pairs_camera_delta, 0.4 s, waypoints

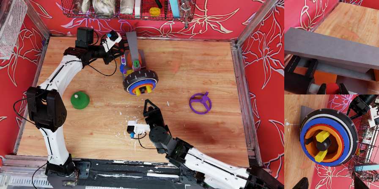R 30 48 745, -27 -77 58, -22 -54 -82, 61. L -103 -206 858, 80 -15 58, 41 84 -35, 16. Camera 890, -1 -38 -93

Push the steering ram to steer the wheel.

R: position x=+0 y=+0 z=+0 rotation rx=+0.0 ry=-0.1 rz=+0.0 grip=-1 | L: position x=+3 y=+16 z=-7 rotation rx=-0.3 ry=-0.5 rz=+0.3 grip=-16
